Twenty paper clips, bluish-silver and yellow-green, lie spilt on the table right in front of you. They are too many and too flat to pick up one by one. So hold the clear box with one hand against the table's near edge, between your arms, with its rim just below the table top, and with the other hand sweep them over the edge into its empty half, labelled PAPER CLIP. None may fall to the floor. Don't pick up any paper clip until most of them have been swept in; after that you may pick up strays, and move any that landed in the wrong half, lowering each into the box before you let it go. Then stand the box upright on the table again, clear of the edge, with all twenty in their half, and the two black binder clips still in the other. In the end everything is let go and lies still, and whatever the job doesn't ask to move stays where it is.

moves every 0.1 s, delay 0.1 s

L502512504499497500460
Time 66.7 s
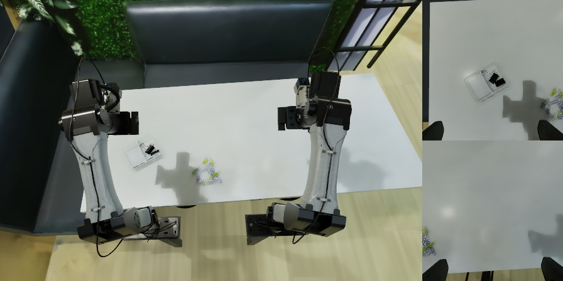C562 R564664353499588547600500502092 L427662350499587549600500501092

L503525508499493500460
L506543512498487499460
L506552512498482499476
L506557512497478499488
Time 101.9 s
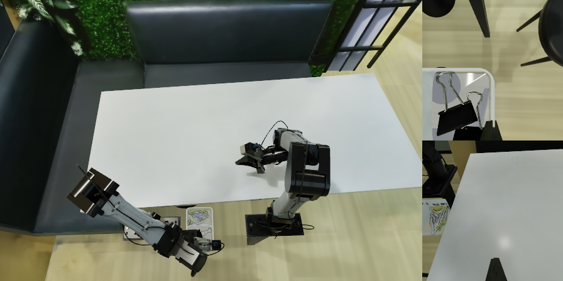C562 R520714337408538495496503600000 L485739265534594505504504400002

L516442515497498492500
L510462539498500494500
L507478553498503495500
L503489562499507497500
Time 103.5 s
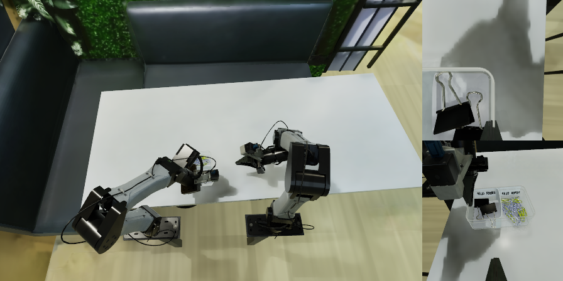C562 R520714337408539495496503600000 L485731320538592504508501400002

L505502498498502496500
L504502497498502497500
L504501497497502497500
L504501497497502497500
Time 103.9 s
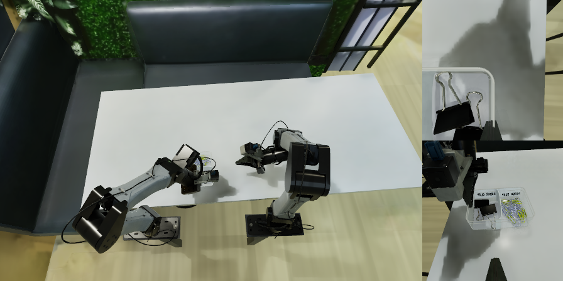C562 R520714337408539495496503600000 L485731320539592504508502400002

L504501497497502497500
L503501498498501498500
L502501498
hold
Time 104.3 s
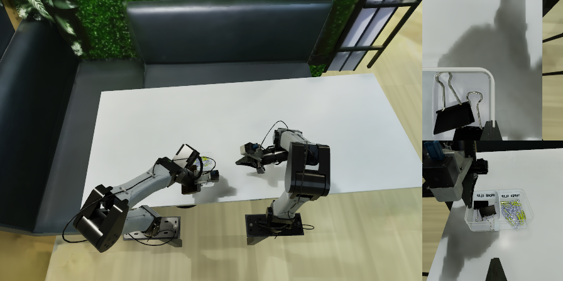C562 R520714337408539495496503600000 L486731320540591503507500400002

R500500500500500500540 L500501499499500499528
R500500500500500500540 L500501499499500499528
R500500500500500500540 L500500499499500500516
R500500500500500500540
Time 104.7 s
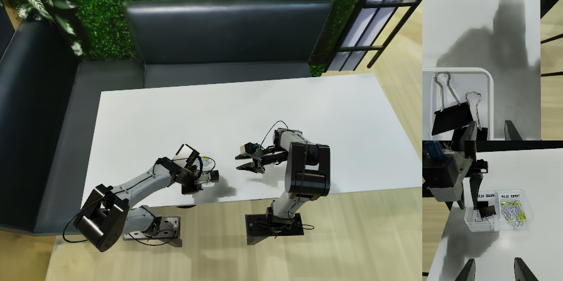C562 R520714337408539495496503600044 L486731320541591502506499400029

R500500500500501500540
R500500500500500500524
R499500500500500500509
hold
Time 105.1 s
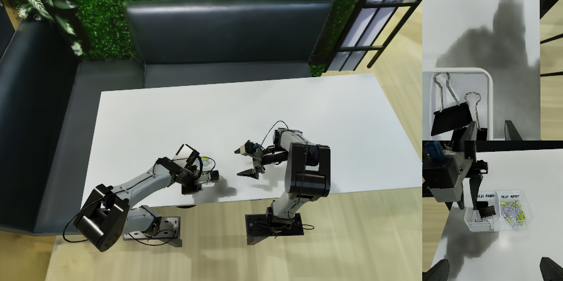C562 R520714337408539495496502600091 L486731320541591501506499400029

hold
hold
hold
L501492502
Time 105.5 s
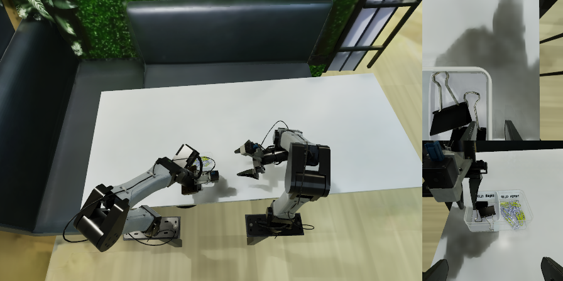C562 R520714337408539496496502600092 L486732319541591501506498400029

L501485502
L503470505
L506456510505500497500
L508449512507500496540
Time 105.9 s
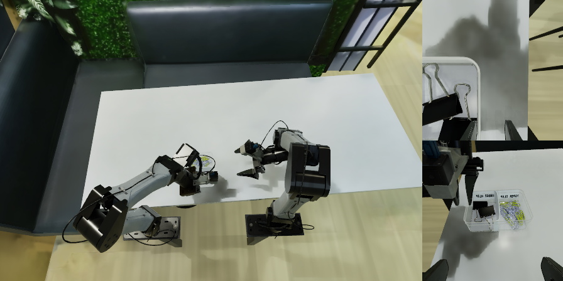C562 R520714337408539496496502600092 L484729317538593496506493400029

L508448512507500496540
L506456510506500496540
L506462510506500496525
L505474508505500497512
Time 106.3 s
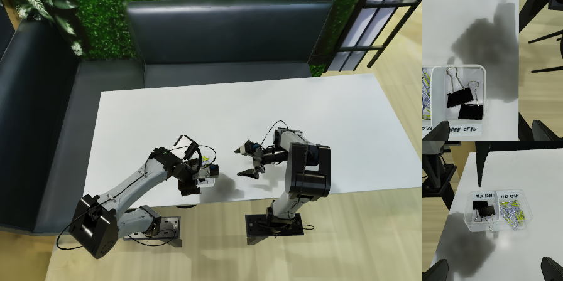C562 R520714337408539496496502600092 L485716318539592498506495400086

L504482507505500497500
L503488506505500497500
L503489505504500497500
L503489505504500498500
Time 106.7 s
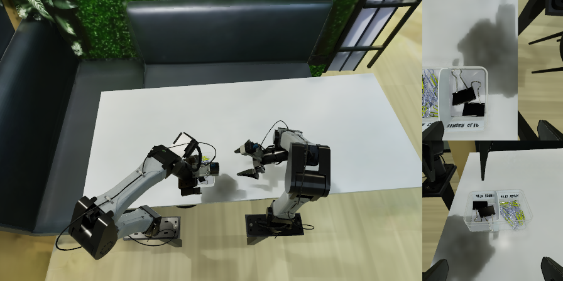C562 R520714337408539496496502600092 L486713319539592498506495400092

L503490505504500498500
L503491505504500498500
L502494503
L501497503
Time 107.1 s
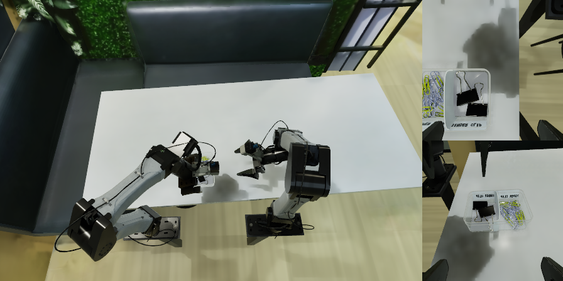C562 R520714337408539496496502600092 L486711319541591501506498400092

L501498502
hold
hold
hold
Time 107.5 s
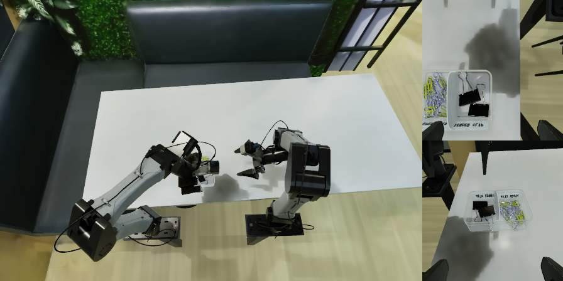C562 R520714337408539496496502600092 L487710320541591501506499400092

hold
hold
hold
hold
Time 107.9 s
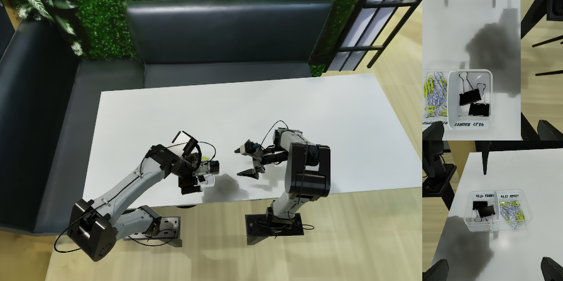C562 R520714337408539496496502600092 L486710320541591502506499400092

hold
hold
hold
hold
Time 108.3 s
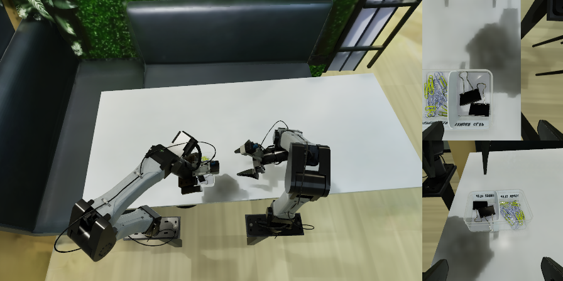C562 R520714337408539496496502600092 L486710320541591502506499400092

hold
hold
hold
hold
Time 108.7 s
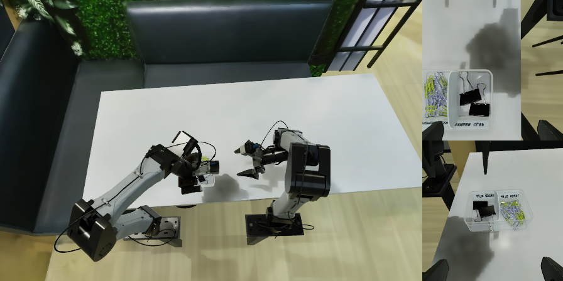C562 R520714337408539496496502600092 L486710320541591502506499400092

done
